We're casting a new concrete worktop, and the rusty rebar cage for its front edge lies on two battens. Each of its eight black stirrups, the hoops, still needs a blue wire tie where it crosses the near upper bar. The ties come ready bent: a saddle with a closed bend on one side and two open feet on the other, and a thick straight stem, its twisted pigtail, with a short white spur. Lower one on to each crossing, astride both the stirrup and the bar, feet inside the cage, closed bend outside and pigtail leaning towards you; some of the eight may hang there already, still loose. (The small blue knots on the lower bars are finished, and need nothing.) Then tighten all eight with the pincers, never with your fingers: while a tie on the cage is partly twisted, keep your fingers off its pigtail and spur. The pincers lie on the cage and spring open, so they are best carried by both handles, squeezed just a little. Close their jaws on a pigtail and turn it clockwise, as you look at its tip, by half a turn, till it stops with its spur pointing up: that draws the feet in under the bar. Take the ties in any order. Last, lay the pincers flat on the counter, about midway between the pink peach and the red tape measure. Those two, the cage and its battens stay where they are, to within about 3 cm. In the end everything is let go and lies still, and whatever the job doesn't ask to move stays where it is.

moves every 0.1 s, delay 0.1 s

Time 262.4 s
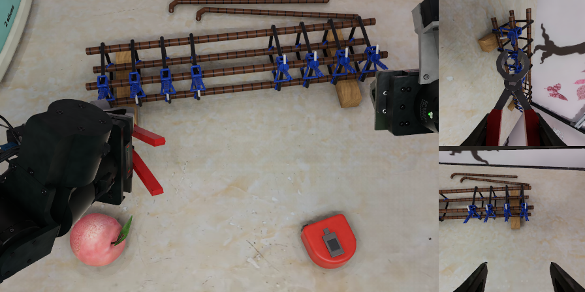C563 R557629339492570571599500512073 L469638330521559578508420559050

L504505510503500496500
L505501508503500496500
L505500506503501497500
L505499506503501497500
L505500505503501497500
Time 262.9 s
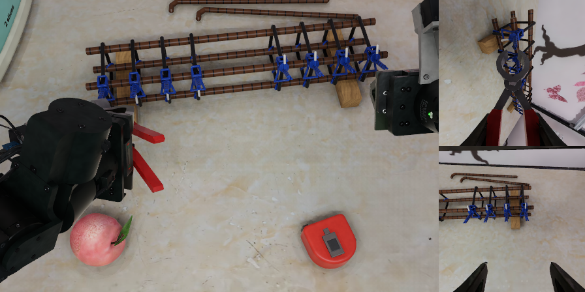C563 R557629339492570571599500512073 L469639330521559578507420559050

L504500505503500497500
L503500505503500498500
L502499504
L502497503
L501497502
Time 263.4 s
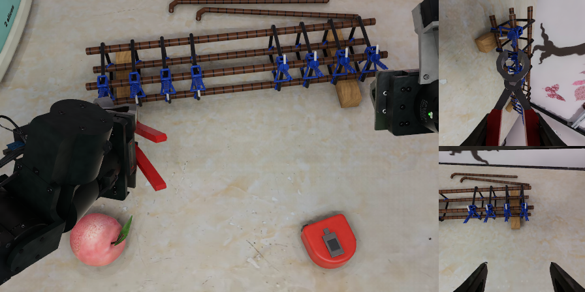C563 R557629339492570571599500512074 L470639332522557579506418557050

hold
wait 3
L499502502
L499503504
L499504506
L500503507
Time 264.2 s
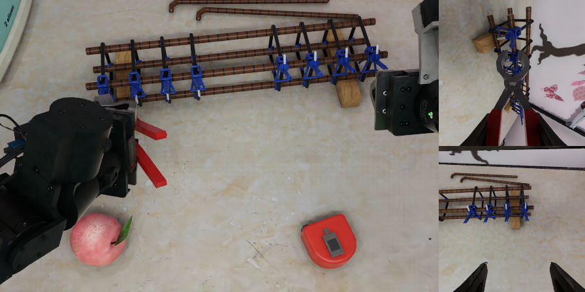C563 R557629339492570571599500512074 L470640333522557579505418557049

L501501506
L501499504
L501498503
L501498503
L501499503
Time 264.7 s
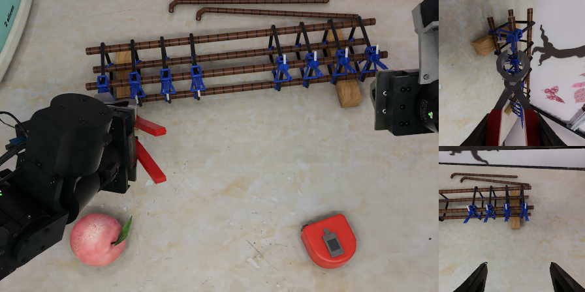C563 R557629339492570571599500512074 L470640334522557579505418557049

L501500503
L501500503
L501500504
L501500504
L501500503
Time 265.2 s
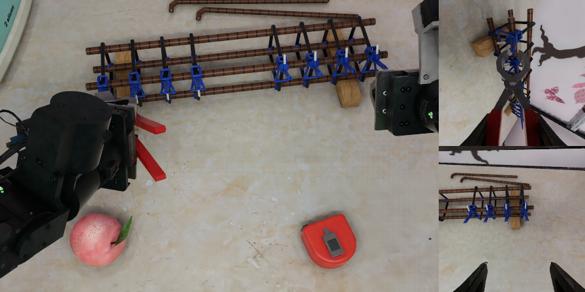C563 R557629339492570571599500512074 L469641335522557579505418557049

L501499503
L501499503
L501501504
L501502505
L501503506
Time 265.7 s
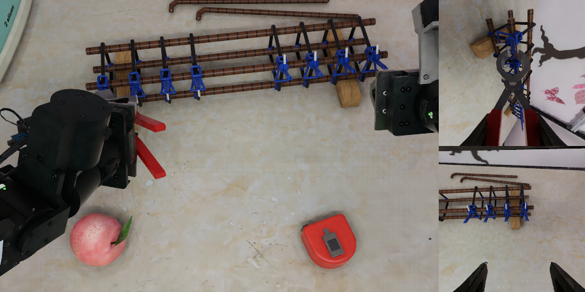C563 R557629339492570571599500512074 L469642337522557579505418557049

L501504506
L501502504
L502500502
hold
hold
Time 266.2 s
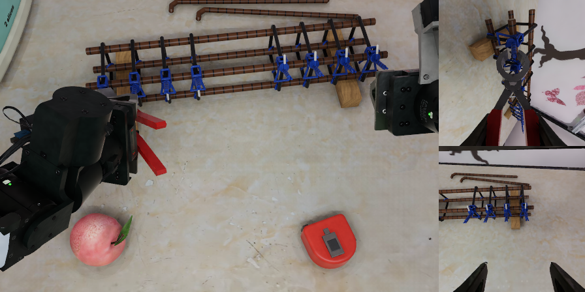C563 R557629339492570571599500512074 L469643338522557580505418557049

hold
hold
L501500500500501500490
hold
L500500500500501500487
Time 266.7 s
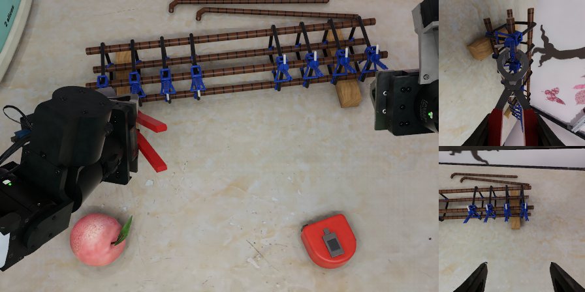C563 R557629339492570571599500512074 L470643338522556580506418557044

L500500500500500500490
L499500500500500500491
L499500500500500500491
L499503498499504507490
L498506496498509514490
L497508495497513519490
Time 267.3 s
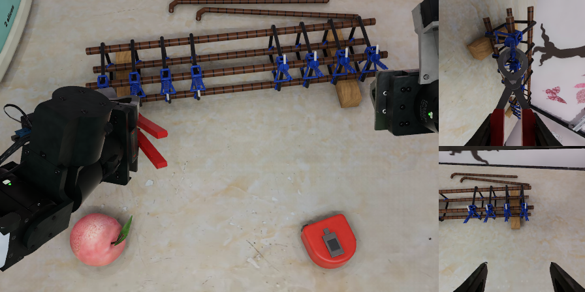C563 R557629339492570571599500512074 L470643338523557579511418556044

L496509494496515523490
L495509493496515524490
L495510493496516525490
L494509494496516526490
L493508494495516526490
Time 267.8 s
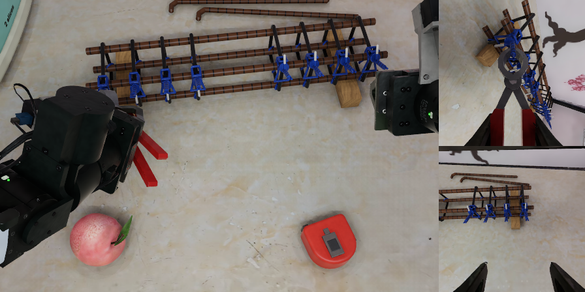C563 R557629339492570571599500512074 L469647335521565573542426553044

L492508494495516526490
L491507494495516526490
L490507495496516527490
L490507495496516527490
L489506495496516527490
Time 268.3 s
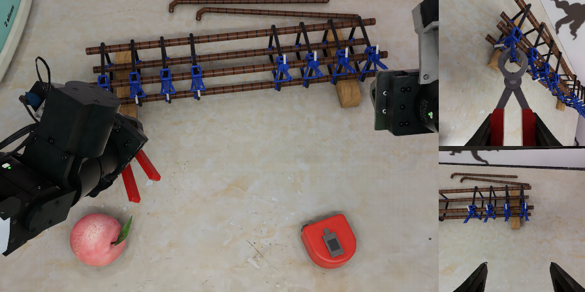C563 R557629339492570571599500512074 L466650333514573567571445545044

L489505496496516527490
L488504496496516527490
L488504496496516527490
L488503497496516528490
L487502497496516528490
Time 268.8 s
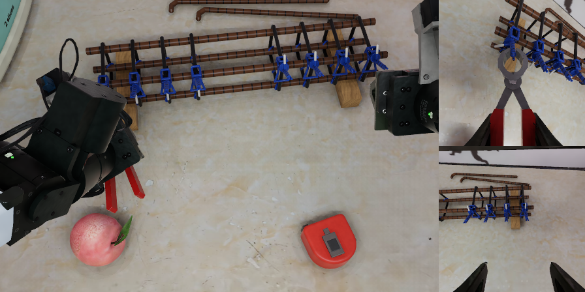C563 R557629339492570571599500512074 L463652331505578562590470530044

L487502498496516528490
L486501498496516528490
L486500499496516528490
L486499499497516528490
L486498500497516528490
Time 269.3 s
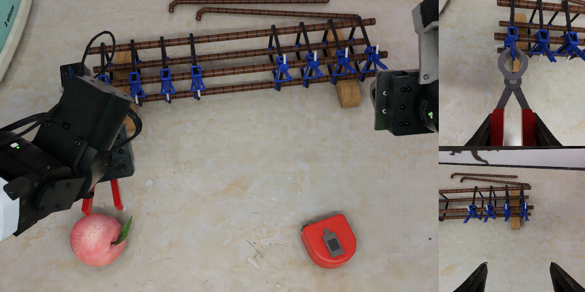C563 R557629339492570571599500512074 L459652330494580559599499512044

L486498500497516528490
L486496501496516528490
L486496501496516528490
L487495502496516528490
L487494502496516528490
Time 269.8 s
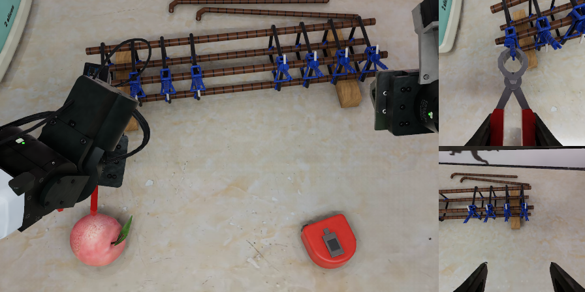C563 R557629339492570571599500512074 L454652330482578559596528492044

L488493503496516528490
L488493503496516528490
L489492504496516528490
L489492504496516528490
L490491505496516528490
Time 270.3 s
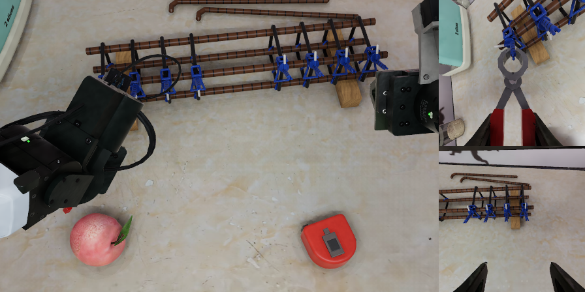C563 R557629339492570571599500512074 L450650331471574561580554473044

L491490505496516528490
L492490506496516528490
L492490506497516528490
L493489506497516528490
L494490506497516528490
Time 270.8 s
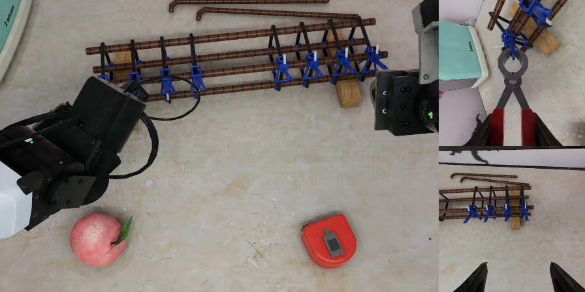C563 R557629339492570571599500512074 L447647333463565566550574455044

L495490506497516528490
L495491506497516528490
L495490506497516527490
L496490506497516527490
L496490505497515527490
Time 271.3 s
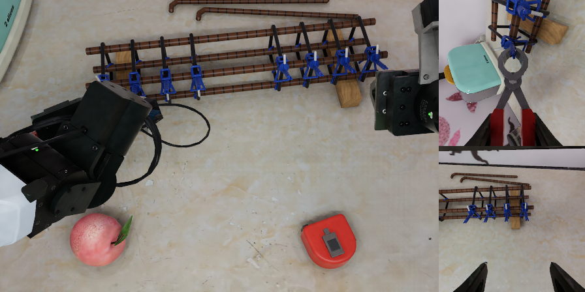C563 R557629339492570571599500512074 L447644335460556572518582446044

L496490505497515527490
L498490505496515527490
L498490505496515527490
L500490505496515528490
L500491505496515527490
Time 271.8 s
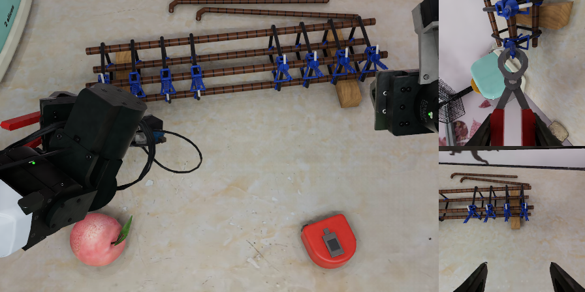C563 R557629339492570571599500512074 L446640338460546579483581444044

L500493503497510521490
L499496501498506514490
L498499499498502508514
L497500498499500505500
L497500498499499503496
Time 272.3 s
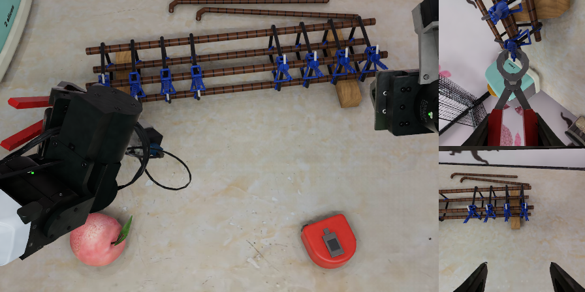C563 R557629339492570571599500512074 L447638339461542582464575445055

L497500498500499502488
L498499498500498502493
L498499498
L498499499
L498499499
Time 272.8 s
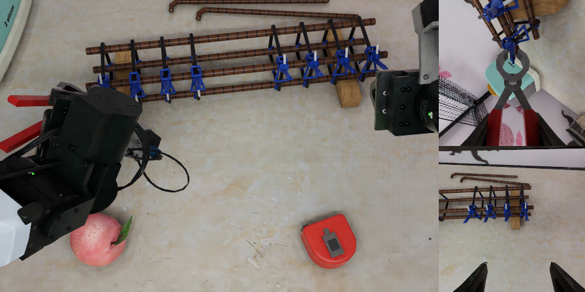C563 R557629339492570571599500512074 L446639339459541582463574444049

L500495493500499499507
L502490487
L504484478
L505478471
L503481477
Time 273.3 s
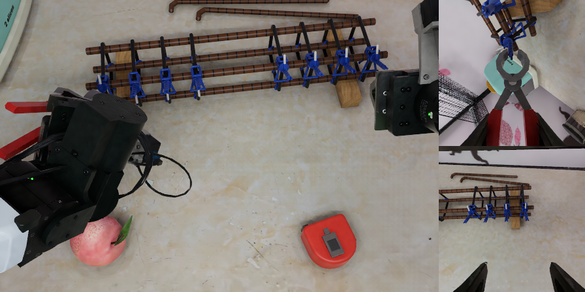C563 R557629339492570571599500512074 L447637333459542581463574444049

L499486487
L498491495
L499493498
L500492499
L501491500
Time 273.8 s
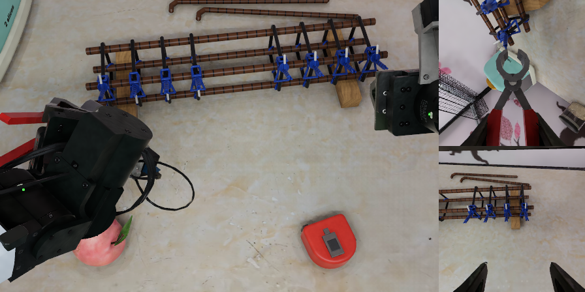C563 R557629339492570571599500512074 L447635330458542580463573442049

L502491501503500498500
L502492501
L501495500
L501498500
hold
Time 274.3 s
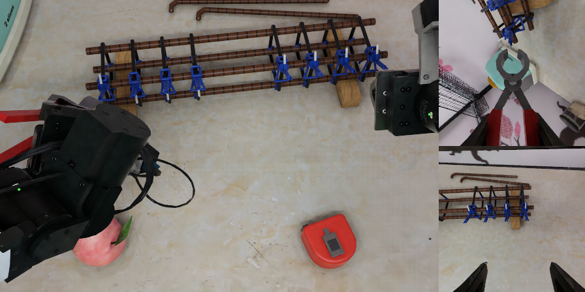C563 R557629339492570571599500512074 L447633330458541581464575444049

hold
hold
L501500501510491481500
L501501501519481461500
L500501500527473445500
L500501500532469436500
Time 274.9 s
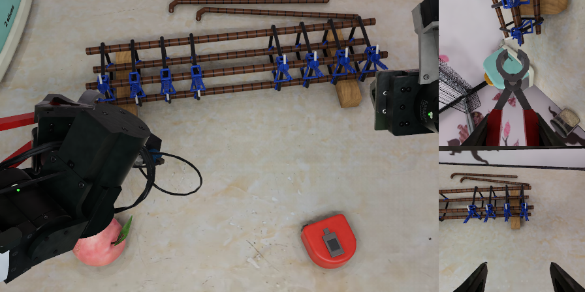C563 R557629339492570571599500512074 L447633330459541581492587452049

L500501500534467432500
L500501500535466430500
L500502500535465429500
L499502499535465429500
L499502499535465428500
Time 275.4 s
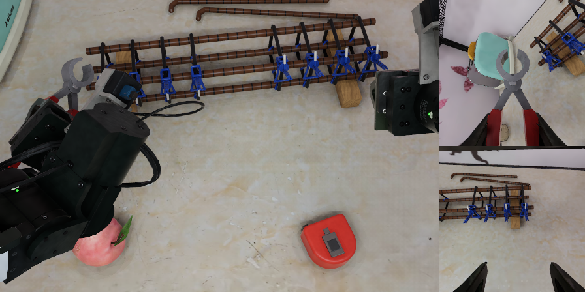C563 R557629339492570571599500512074 L448632331459541581573569502049

L499503499535465429500
L499503499535465429500
L499503499535465429500
L499503499534465429500
L499504499534465429500
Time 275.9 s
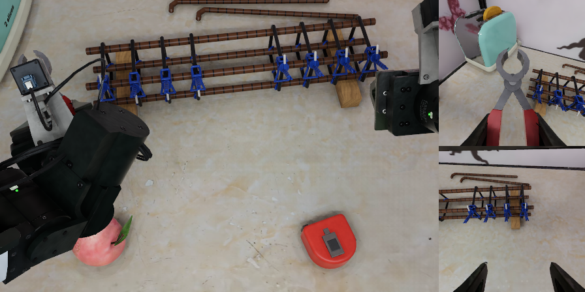C563 R557629339492570571599500512074 L448631331460541582584482551049

L499504499534465429500
L499504499534465429500
L513507499521479444500
L527509500509495458500
L540512501500508470500
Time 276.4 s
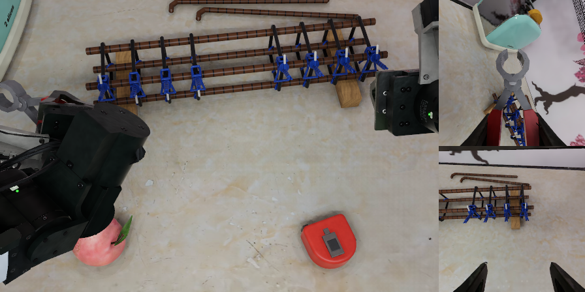C563 R557629339492570571599500512074 L450631331463542583524418552049

L546512502496515475500
L549512503494518478500
L552512503493521479500
L553512503493522480500
L552512502493522482500
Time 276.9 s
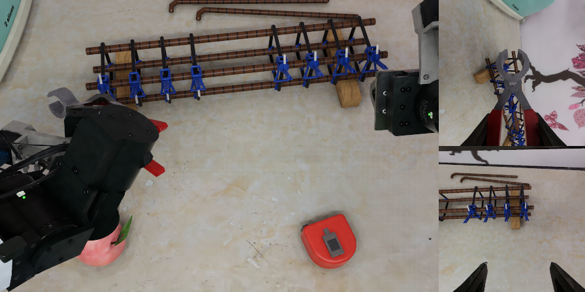C563 R557629339492570571599500512074 L465634332492551585510415552049

L542512501494518487500
L538512501494516488500
L534511501495514490500
L532510501495513490500
L529509500496512492500
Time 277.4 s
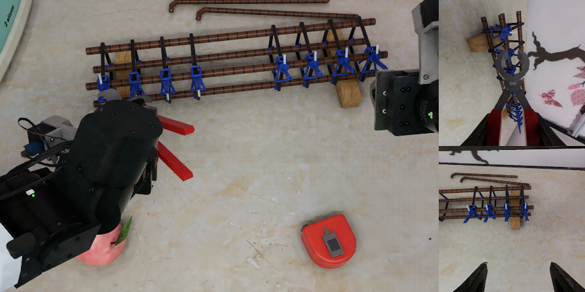C563 R557629339492570571599500512074 L477636332514555582506417555049

L525507500496511493500
L519507503497508495500
L514508505498507496500
L510508508498505497500
L507508509498504498500
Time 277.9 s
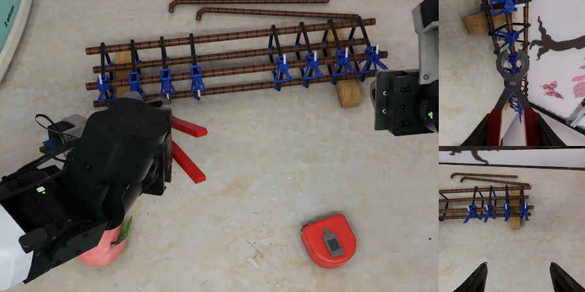C563 R557629339492570571599500512074 L481637333521555580505417556049

L505509509498504499500
L504508507499504500500
L505505505499504500500
L505504503499504500500
L505505503499504500500
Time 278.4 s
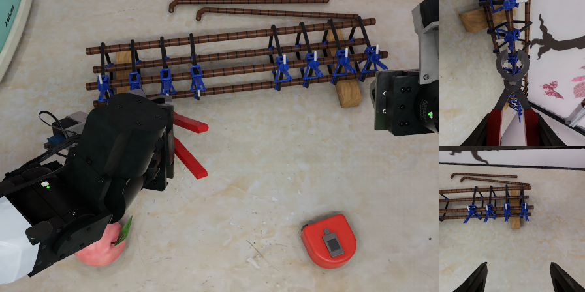C563 R557629339492570571599500512074 L481639334522556580504417556049

L504505503499504500500
L504505503499503501500
L503505502499503501500
L503503500
L502500500
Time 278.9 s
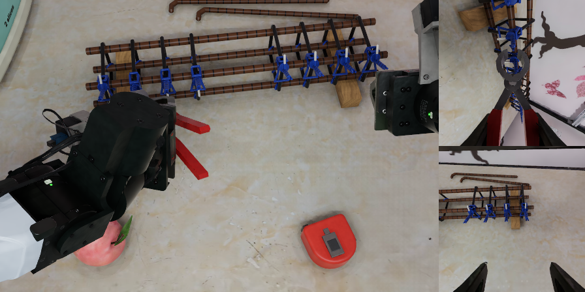C563 R557629339492570571599500512074 L482640335524557579506418557049

hold
hold
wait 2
L499499502
L498499504
L498500505
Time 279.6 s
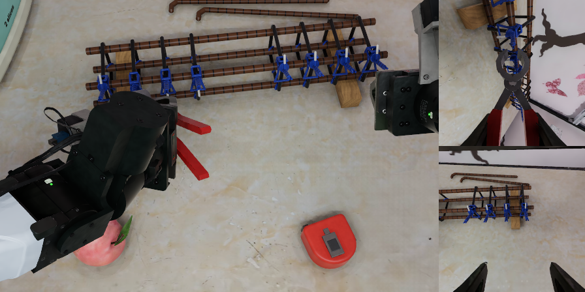C563 R557629339492570571599500512074 L482640335524556579506418557049

L500501505
L501502503
L501502502
L501502503
L501502503
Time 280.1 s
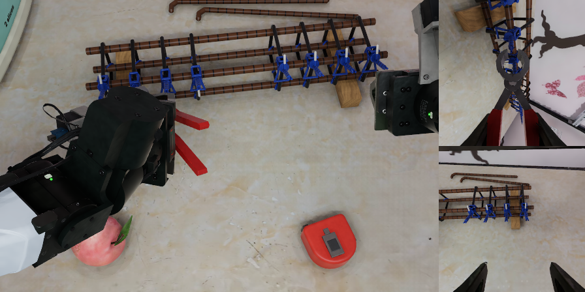C563 R557629339492570571599500512074 L482640337524556579506418557049

L501502503
L501502503
L500501503
L501502503
L501503504
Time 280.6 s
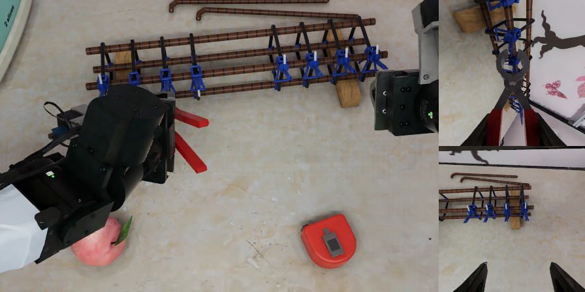C563 R557629339492570571599500512074 L482641338524556579506418557049

L501504504
L500505505
L500505506
L501504504
L501503502
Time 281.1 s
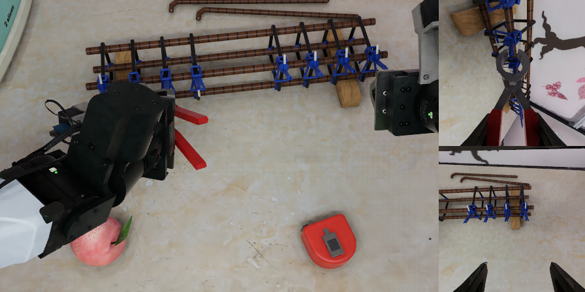C563 R557629339492570571599500512074 L481643340524556579506418557049

L501501500
hold
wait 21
L500501500500500500490
hold
L500502500500500500487
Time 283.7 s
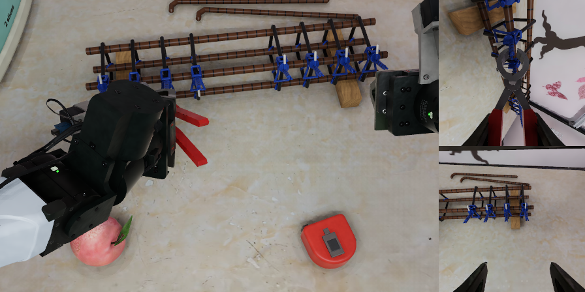C563 R557629339492570571599500512074 L482642340525556579506418557044

L500502500500500500491
L500501500500500500491
L500501499500500500491
L499505497499504507490
L499508495498509514490
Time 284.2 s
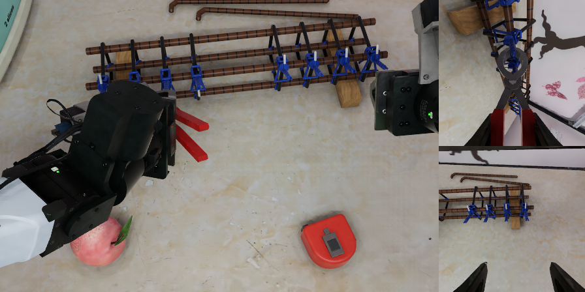C563 R557629339492570571599500512074 L482643340525556579506418556044

L498510493497512520490
L497511493496515524490
L496511492495515525490
L495511492495516526490
L494511492495516526490
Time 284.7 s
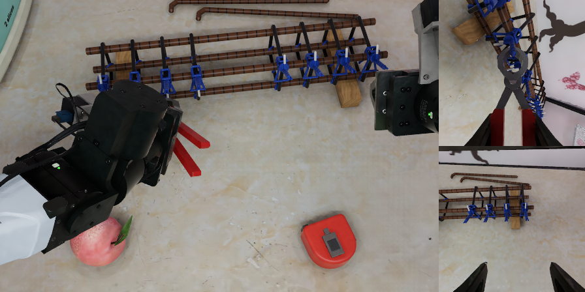C563 R557629339492570571599500512074 L481646338523563574535424555044

L493511492495517527490
L492510492495517527490
L491509493495517527490
L490509493495516527490
L489508493495516527490
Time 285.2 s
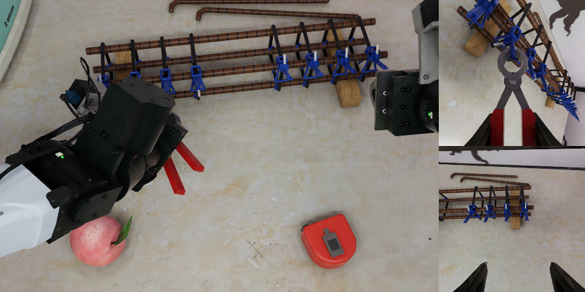C563 R557629339492570571599500512074 L479649335517572567565441547044

L488508494496516527490
L488507494496516527490
L487506494496516527490
L487505495495517528490
L486505495496517528490
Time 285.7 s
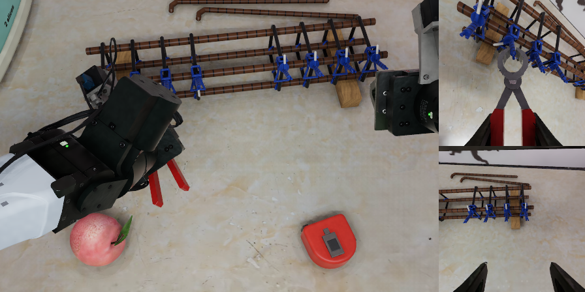C563 R557629339492570571599500512074 L476651333508578562587464534044

L486504496496517528490
L486503496496517528490
L486502497496516528490
L485501497496516528490
L485500498496516528490
